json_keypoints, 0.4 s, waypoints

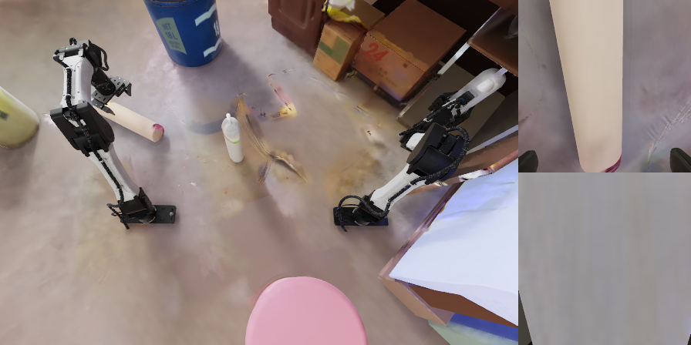R 372 -725 234, 56 -82 14, -83 -56 -2, 68. L 405 522 151, 3 1 -100, 88 -48 2, 94. Camera -169 -15 974, 34 0 -94, 1 -100 0
{"right": {"points": [305.4, -626.3, 217.0, 408.5, -699.8, 235.0, 336.0, -749.4, 233.0]}, "left": {"points": [400.8, 521.2, 271.0, 454.4, 494.6, 152.3, 354.6, 549.5, 149.7]}}

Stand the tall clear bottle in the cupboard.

{"right": {"points": [359.5, -703.4, 206.7, 433.8, -800.3, 214.2, 391.0, -821.4, 214.3]}, "left": {"points": [402.2, 526.7, 269.2, 454.0, 504.2, 148.9, 352.4, 555.9, 149.5]}}
